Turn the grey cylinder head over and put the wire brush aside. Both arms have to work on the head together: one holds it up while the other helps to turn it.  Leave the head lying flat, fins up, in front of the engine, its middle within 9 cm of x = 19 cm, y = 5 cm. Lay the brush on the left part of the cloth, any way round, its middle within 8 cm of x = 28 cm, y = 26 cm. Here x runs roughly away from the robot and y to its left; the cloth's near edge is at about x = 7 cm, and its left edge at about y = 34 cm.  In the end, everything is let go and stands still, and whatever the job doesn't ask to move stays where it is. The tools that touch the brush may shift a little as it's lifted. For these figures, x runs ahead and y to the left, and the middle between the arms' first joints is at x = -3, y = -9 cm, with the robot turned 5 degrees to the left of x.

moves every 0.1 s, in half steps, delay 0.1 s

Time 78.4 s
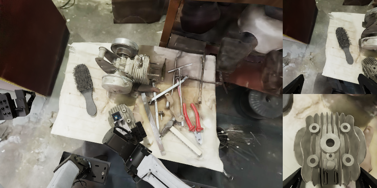C573 R485680265480584550591497541094 L413612283498583556600499505094

R498506501
R498504501
R498504501
R498504501
R498504501
R498504501
R498504499
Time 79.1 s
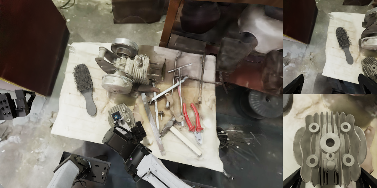C573 R485681265480585549591497542094 L413612283498583556600499505094

R499504498
hold
R499500498500498500460
R499500498500498500460
R499500498500498500460
